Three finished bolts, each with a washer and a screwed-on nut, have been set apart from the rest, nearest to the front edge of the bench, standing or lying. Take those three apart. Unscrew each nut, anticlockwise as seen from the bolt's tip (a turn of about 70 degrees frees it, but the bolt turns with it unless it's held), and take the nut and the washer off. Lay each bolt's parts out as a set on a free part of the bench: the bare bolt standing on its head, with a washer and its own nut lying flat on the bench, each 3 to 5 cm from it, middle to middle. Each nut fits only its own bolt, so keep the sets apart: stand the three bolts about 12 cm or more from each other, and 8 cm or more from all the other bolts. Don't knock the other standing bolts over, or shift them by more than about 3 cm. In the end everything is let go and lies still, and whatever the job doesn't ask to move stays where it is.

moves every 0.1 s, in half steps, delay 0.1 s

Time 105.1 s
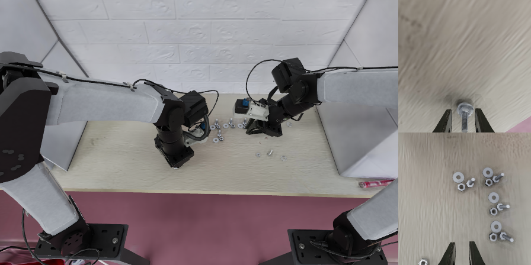C554 R538629347448584514504486599016 L485638324500600501560501420026

L489512491496500505500
L491510492
L491510492
L491510492
L491510492
L491510492
L491510492
L494506495
L497504497
L497502497
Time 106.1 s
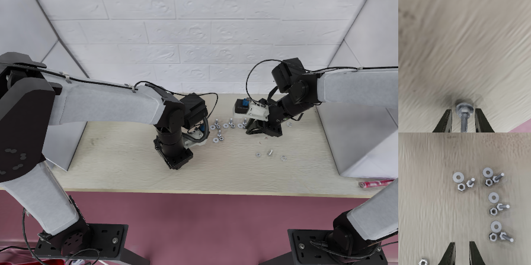C554 R538629347448584514504486599016 L484639324499600500560501420026

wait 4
L498500499500500500474
L500500500500500500474
L499500502500500500489
L499500502500500500489
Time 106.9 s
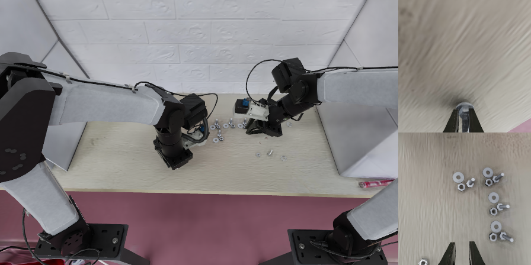C554 R538629347448584514504486599016 L484639323499600500560500420012

L499500502500500500489
R475492489502500510500 L502476507501498496490
R447482479507502519500 L507452511503498490490
R426474466505502528500 L513430519507496485490
R436480464499500523500 L520428525510498482490
R434486460495502525500 L512430520508498472490
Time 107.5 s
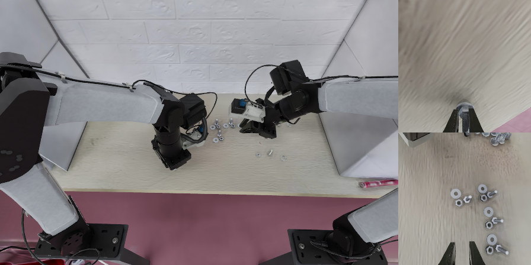C554 R532626346440577521507479597016 L483637322498600498560500420012

R427490459495504527500 L489438507500498469490
R422492452494502529500 L474446496496500468490
R421494454492506530500 L472444489495502466490
R419498457492510530500 L474438488493504462490
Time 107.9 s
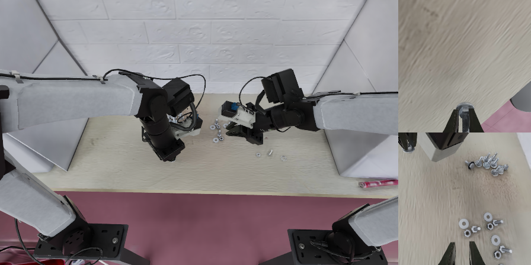C554 R520623342429566525511475596016 L481629324511599499561492421012

R436504461490512523500 L484442491496504465490
R442520461486512520500 L488440492497506463490
R438530465486514520500 L488442490496506462490
R436538464484512515500 L487442491497506463490
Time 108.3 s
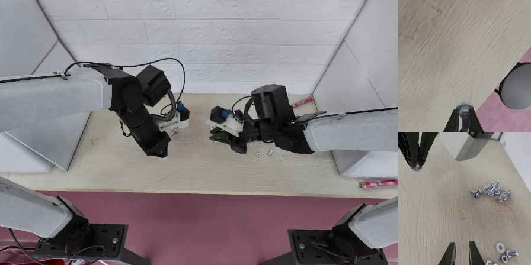C554 R508620336419551529518475595016 L476622323526597496560481422012

R437548462480514514500 L488430498503506460490
R435538465484514518500 L490418502505508457490
R439532469487514518500 L494418508507508458490
R438530474489514517500 L507428511510508467490
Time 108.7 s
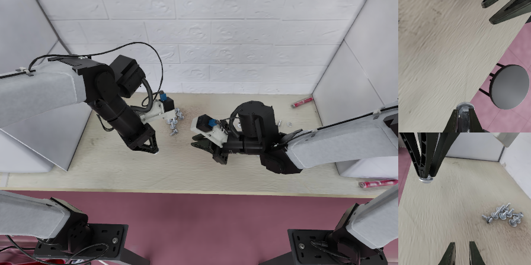C554 R495620330412537530523479595016 L472615322540591493557469424012

R434522478490516518500 L517436514514508475490
R429518479493516520500 L514446512514504480490
R428516483495516522500 L509470508508502488490
R431512488496516520500 L506488505504502493490
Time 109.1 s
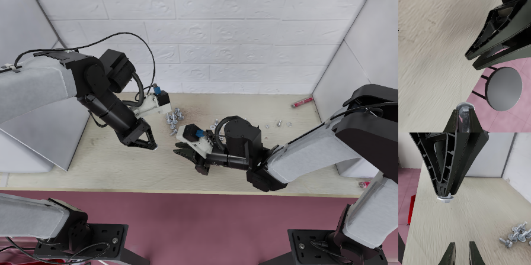C554 R483619324408523531528483594016 L472611322547588492552465422012

R436506495496516517500 L504502501500502497490
R443500499497514516500 L503510500497502500490
R458504503498512512500 L500512500
R469506508499510507500 L500506500
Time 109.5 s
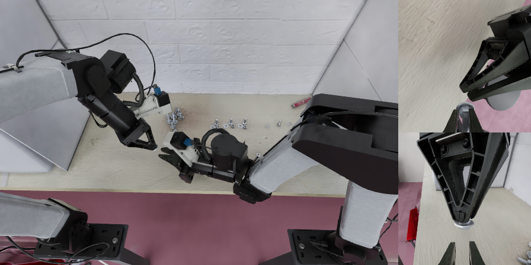C554 R474618321407513535533487593016 L472612322547588491552464422012

R477504509500508503500
R484510507498506499500 L502498504
R492516503 L502498504
R496522502498504496500 L502496504
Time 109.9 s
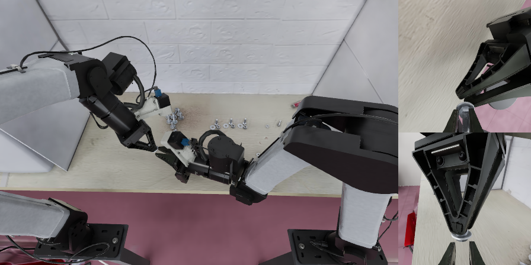C554 R473618322408511537536488593016 L472613321546588490552464423012

R499528502497502495500 L502496504
R502532501495502493500 L502496504
R506536500495502490500 L502496504
R507538498495502490500 L502496504
R506538500497502492500 L502496504
R501534498497502492500 L502496501
R501532498497502492500
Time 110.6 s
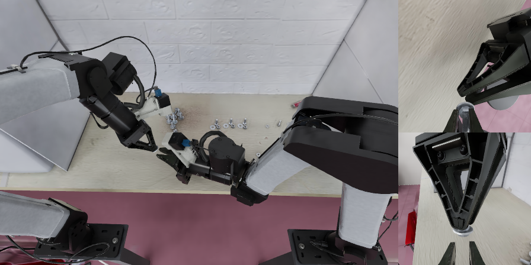C554 R474619322408512537535488593016 L472613322547588490552464422012

R501530498497502492500
R501530498497502495500
R500530500497502495500
R500530500497502492500
R500532500497502492500
R500530500497502492500
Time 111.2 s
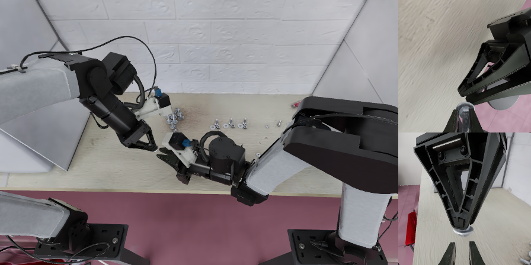C554 R474619322408512537536488593016 L472613322547588491552464422012

R500530500498502493500
R500530500498502493500
R500530500498502493500
R500530500498502493500
R500526500497502495500
R500522500
R500522500
R500522500
R500522500
R500522500
R500522500
R502522501
R502516501
R502512501
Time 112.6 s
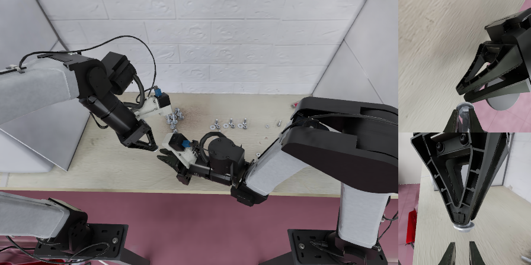C554 R474620322408513537535489593016 L472613322547588491551464422012

R502512501
R502512501
R502512501
R500512500
R502510501
R502508501
R500504503
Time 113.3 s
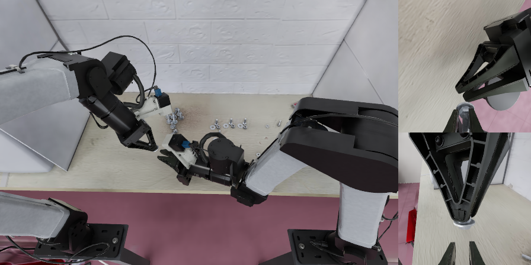C554 R474621322408514537535489593016 L472613322547588491551464422012

R500504503
R500504503
hold
hold
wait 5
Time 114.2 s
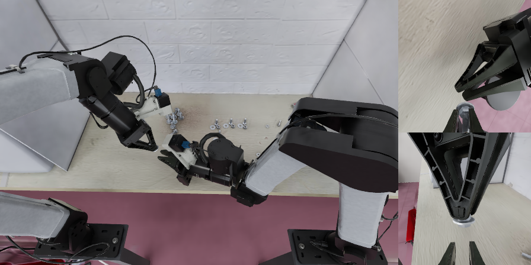C554 R474622322408515537536489593016 L472613322547588491551464422012

hold
R500500500 L504506501499502504490
L510512501499504507490
R500500497 L514516502499504510490
L512518502498502512490
L506522502495500512490
L504522501495498509490
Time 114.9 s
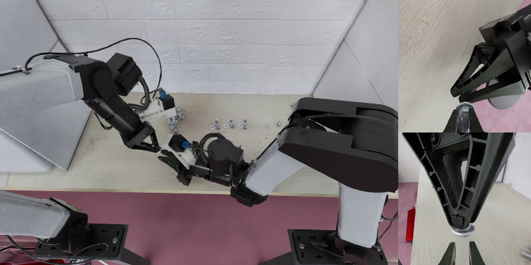C554 R474622322409515538536489593016 L474613321546588490549466420012

L503524500494496508490
L501522498494496508490
L498522496492496506490
L498522493492498506490
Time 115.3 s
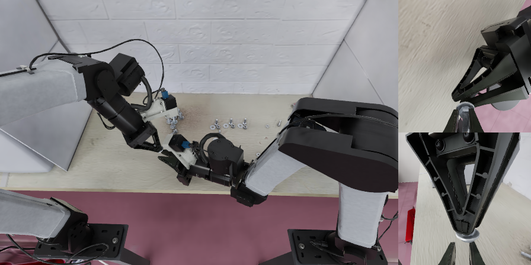C554 R474622322409515538536489592016 L475614322546589491550466420012

L497520492492498506490
L497520492492498506490
L497520495492498506490
L498520493492498506490
L498520493492498506490
L497520495492498506490
L497520495492498506490
L497520495492498506490
L498520493492498506490
L497520495492498506490
L497516495495498506490
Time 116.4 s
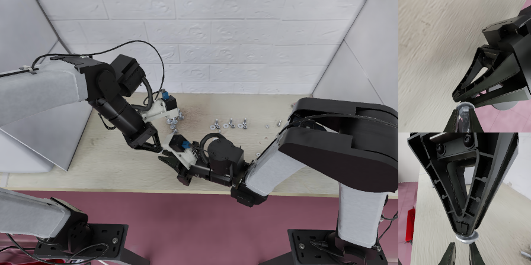C554 R474622322409515538536489592016 L475615322545589490550466421012

L497512495495498506490
L497512495495498506490
L497512495495498506490
L498512496495498506490
L498512496495500506490
L498510496
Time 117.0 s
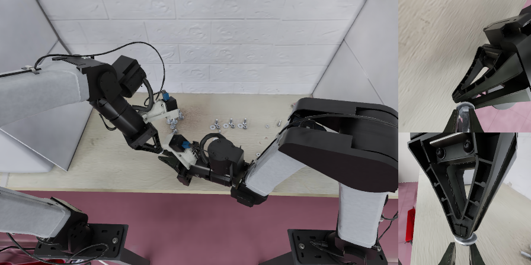C554 R474622322409515538536489592016 L475616322544589489551465421012

L497508497
L498506496
L498506496
L497506497
L497506497
L497506497
L497506497
L497506497
L498504496
hold
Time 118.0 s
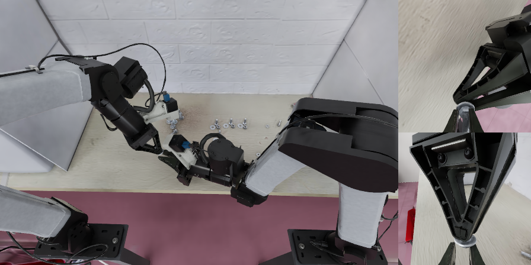C554 R474622322409515538536489592016 L475616322543589488551465421012

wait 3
L501506498
L504510498
L503510497
L501508498
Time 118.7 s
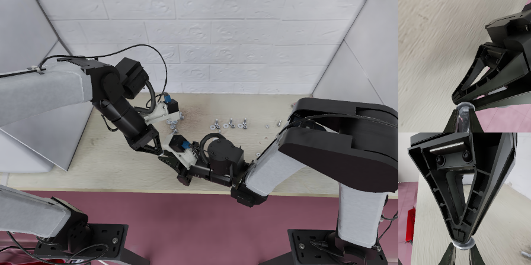C554 R474622322409515538536489593016 L475617321543590488551465421012

R500498503500500500484 L502504501
R500498500500498500484 L502504501
R500498500500498500492 L502504501
R500498503500500500492 L502504501
